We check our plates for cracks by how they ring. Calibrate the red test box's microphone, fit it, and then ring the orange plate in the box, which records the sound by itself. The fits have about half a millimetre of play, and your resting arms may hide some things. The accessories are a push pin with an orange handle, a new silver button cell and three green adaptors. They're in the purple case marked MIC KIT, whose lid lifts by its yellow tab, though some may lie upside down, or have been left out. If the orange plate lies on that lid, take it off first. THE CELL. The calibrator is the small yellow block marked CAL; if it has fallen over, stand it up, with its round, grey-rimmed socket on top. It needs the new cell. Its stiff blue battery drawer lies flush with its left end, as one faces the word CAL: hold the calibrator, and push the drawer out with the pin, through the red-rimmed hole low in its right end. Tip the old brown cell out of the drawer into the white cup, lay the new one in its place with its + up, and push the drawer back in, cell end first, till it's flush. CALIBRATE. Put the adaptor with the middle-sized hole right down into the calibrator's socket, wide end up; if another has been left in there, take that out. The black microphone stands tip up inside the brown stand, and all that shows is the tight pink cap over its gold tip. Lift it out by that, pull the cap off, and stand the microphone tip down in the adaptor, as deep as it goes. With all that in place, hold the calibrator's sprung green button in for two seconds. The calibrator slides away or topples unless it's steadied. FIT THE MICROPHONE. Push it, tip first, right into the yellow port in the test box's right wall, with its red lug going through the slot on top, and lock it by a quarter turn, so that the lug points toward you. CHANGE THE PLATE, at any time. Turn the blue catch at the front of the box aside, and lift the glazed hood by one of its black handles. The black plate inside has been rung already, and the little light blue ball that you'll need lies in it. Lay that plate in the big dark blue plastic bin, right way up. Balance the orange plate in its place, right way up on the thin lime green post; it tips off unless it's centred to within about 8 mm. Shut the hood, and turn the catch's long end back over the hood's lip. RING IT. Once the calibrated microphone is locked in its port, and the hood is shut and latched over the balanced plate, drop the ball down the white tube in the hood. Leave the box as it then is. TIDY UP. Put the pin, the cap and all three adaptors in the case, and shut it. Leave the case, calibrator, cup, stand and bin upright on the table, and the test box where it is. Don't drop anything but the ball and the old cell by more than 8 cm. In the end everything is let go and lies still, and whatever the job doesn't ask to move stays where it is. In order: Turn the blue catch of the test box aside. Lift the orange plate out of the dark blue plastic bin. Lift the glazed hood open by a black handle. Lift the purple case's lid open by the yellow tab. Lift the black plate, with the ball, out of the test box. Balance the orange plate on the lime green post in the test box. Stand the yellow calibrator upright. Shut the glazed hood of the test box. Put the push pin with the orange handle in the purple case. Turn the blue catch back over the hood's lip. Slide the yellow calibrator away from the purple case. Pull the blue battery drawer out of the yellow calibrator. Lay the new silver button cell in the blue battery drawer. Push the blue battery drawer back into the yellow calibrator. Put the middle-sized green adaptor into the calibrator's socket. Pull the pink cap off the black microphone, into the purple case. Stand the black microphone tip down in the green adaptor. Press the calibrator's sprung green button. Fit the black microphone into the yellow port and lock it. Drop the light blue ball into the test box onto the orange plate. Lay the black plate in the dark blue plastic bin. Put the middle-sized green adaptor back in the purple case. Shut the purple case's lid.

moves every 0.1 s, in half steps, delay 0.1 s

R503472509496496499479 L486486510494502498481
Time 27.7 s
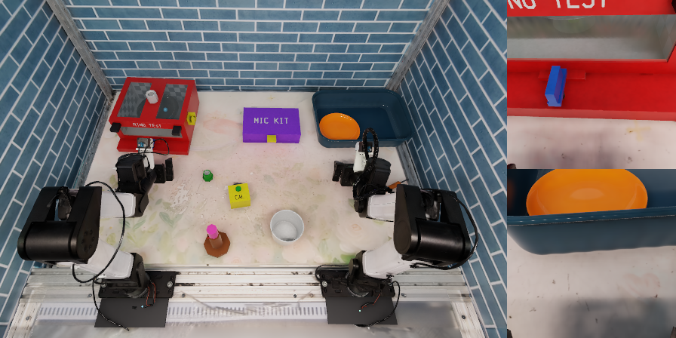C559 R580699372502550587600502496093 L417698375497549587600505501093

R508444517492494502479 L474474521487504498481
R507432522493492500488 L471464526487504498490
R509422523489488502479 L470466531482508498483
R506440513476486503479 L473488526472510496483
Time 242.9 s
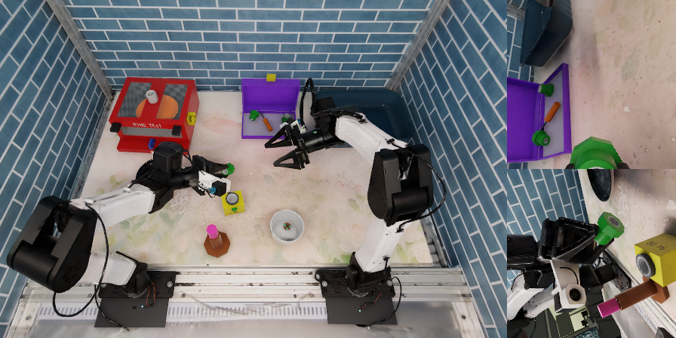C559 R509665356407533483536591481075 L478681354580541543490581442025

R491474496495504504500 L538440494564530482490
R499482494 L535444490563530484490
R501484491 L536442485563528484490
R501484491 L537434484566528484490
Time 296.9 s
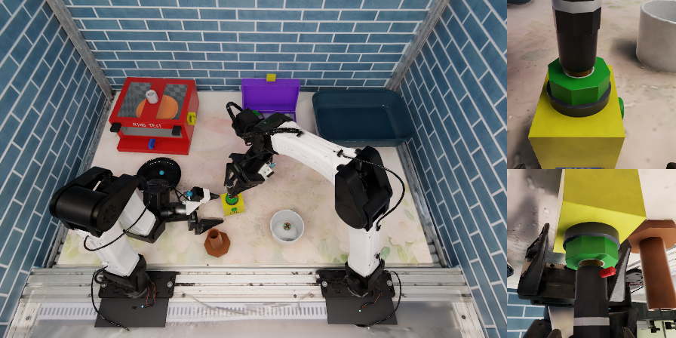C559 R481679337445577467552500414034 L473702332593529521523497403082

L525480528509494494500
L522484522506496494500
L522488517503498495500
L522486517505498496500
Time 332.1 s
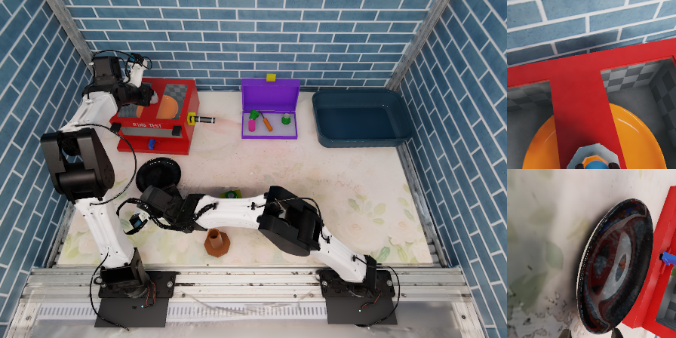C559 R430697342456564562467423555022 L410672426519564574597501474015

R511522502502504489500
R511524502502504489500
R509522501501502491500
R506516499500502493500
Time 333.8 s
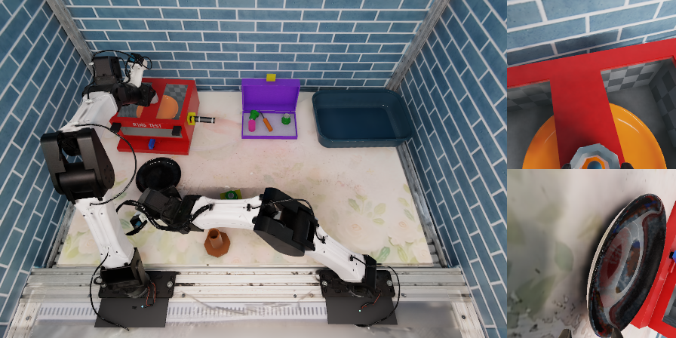C559 R430701343460566564465425555022 L410672426519564574597501474029

R488524533 L495484482
R485512523 L490472467
R483506515 L490464457
R484504513 L489456452
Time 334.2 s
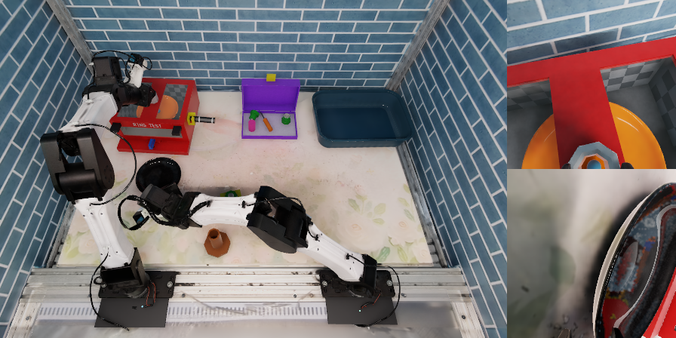C559 R429706348461566564465425556022 L409672425519565574597500475029

R490504512 L490454460
R492506512 L495458463
R492506512 L498470463
R491506511 L499478461
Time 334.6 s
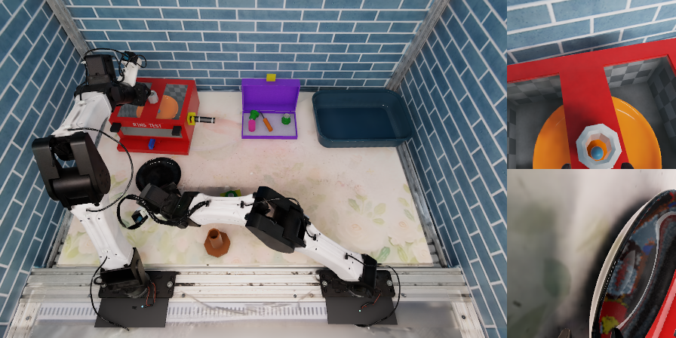C559 R428707348461566564465425556022 L408667422518564575597500476029

R489506509 L498476463
R492506509 L497472465
R492506509 L499470466
R493508510 L499470466
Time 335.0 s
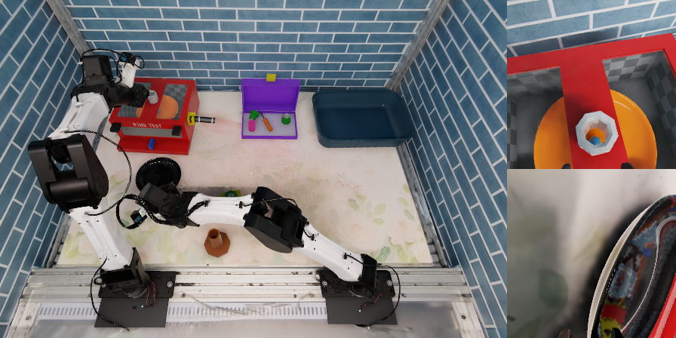C559 R427707349461566564465425556022 L407666419518564574597500476029

R494506508 L499476468
R497506508 L500480474
R500504507 L501486477
R500504507 L502486479
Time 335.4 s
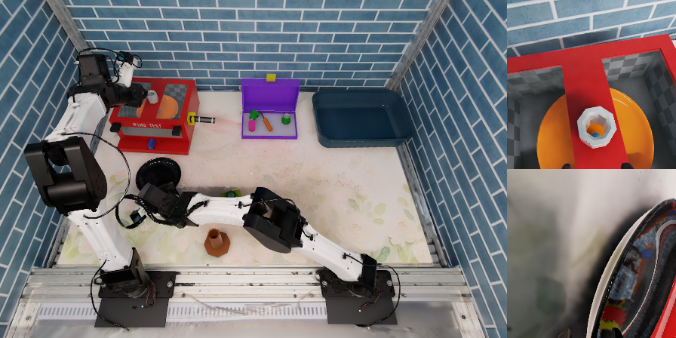C559 R426708349460565564465424555022 L407664418518564574597500476029

R500504507 L502486479
R500504507 L502486479
R501504503 L501486484
R500504500 L502488489
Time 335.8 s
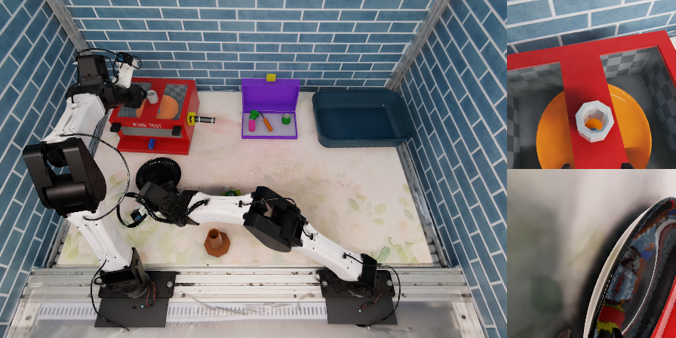C559 R426708350460566564464425555022 L407663416519564574597500475029

R499504497 L502496497
R499504497 L501504498
R499504497 L500506500
R501504498 L500506500
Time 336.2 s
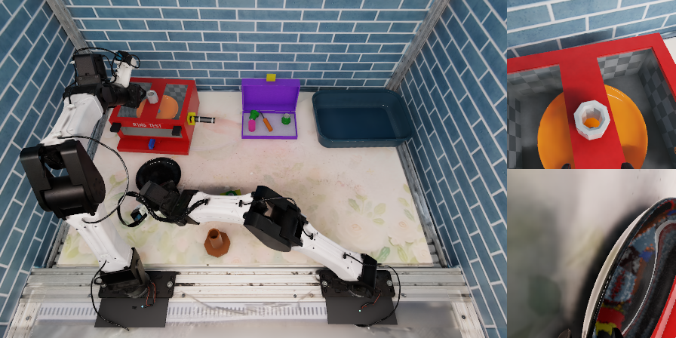C559 R426708350459566563464425555022 L407662415520564575597501474029

R501504498
R501504498
R501504498
R501504498
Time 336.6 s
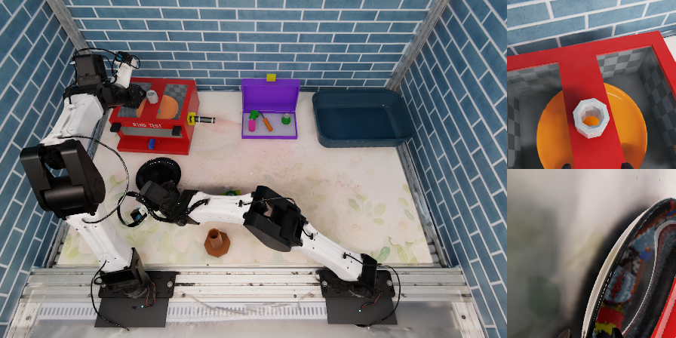C559 R426708350459566563464424555022 L407662415520564574597500474029

R501504498500500500478
R501504498500500500478
R501502498500500500493
hold
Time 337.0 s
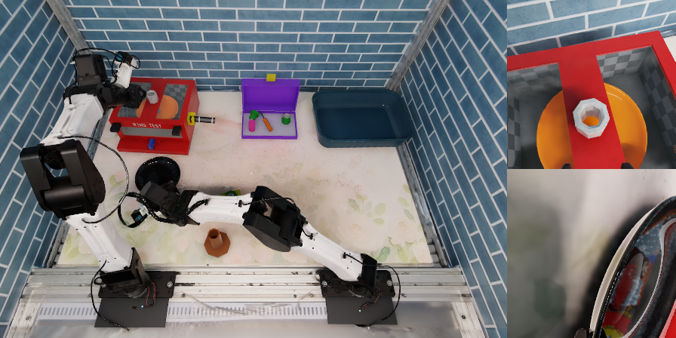C559 R426708350459566563464425555005 L407662415520564574597500474029

hold
hold
R502468501
R502436501
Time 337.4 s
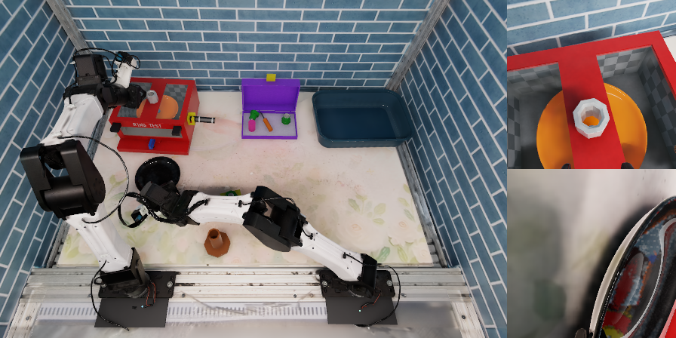C559 R426709350459566563464425555005 L407662415520564574597500474029

R502432501
R506406499501502503497
R507380500503504507497
R532372502503510509497
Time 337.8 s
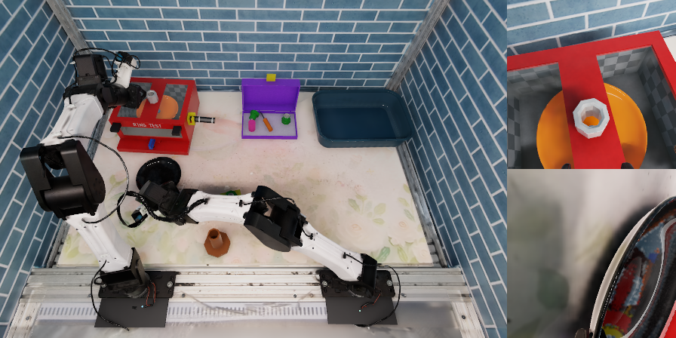C559 R428708349463569562460428556005 L407662415520564574597500474029

R557368504504518512497
R568372506506522513497
R575386509507526514497
R582402513508528513497
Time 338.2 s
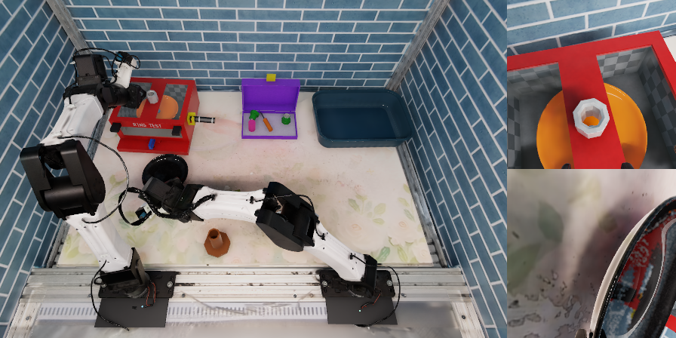C559 R436698347466570563463428559005 L407662415520564574597500474029

R593414516507530512497
R593414523508532513497
R592412527510534514497
R592412527512534515497
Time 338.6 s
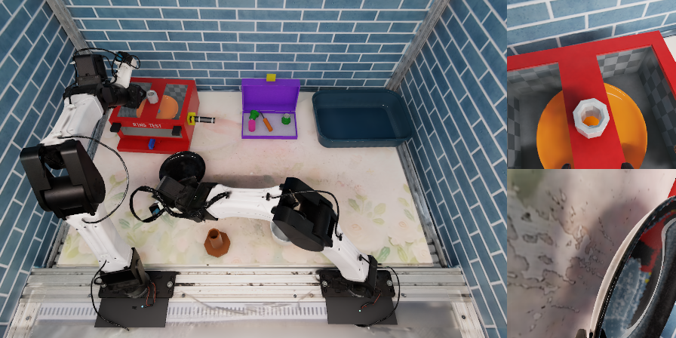C559 R451695348475571566469429564004 L407662415520564574597500474029

R564420523510526514497
R565426529510528514497 L520504480499506502500
R571432535511530512497 L541510460502514501500
R590436538509532511497 L559512440502520501500
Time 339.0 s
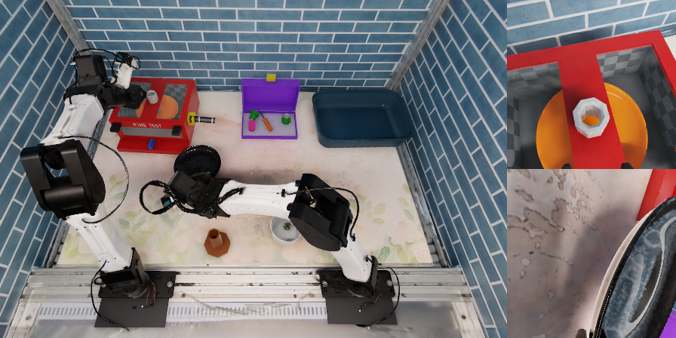C559 R461692350482570569477428566004 L407666413520566573596499474029

R597434545511536509497 L568492433506524502508
R597432549512536510497 L574474439513528502508
R591434551512536510497 L574474439513528502505
R592440549511534509497 L571484436512528500500
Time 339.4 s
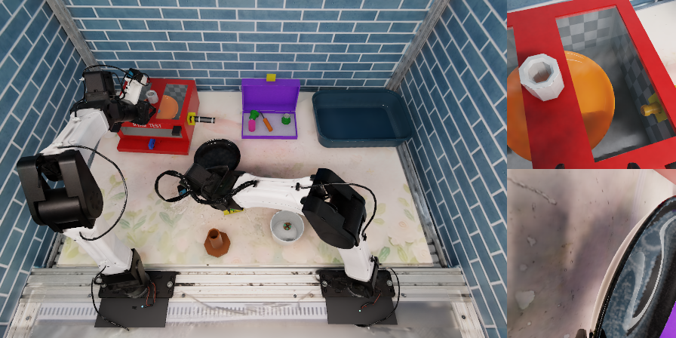C559 R475690357492569572488428568004 L416669402527566570593499464037

R593442547512534508497 L569492435509528501500
R595442546512534508497 L569494435509528501500
R595442546512534508497 L570494434509528501508
R593442547512534508497 L570494434507528500508
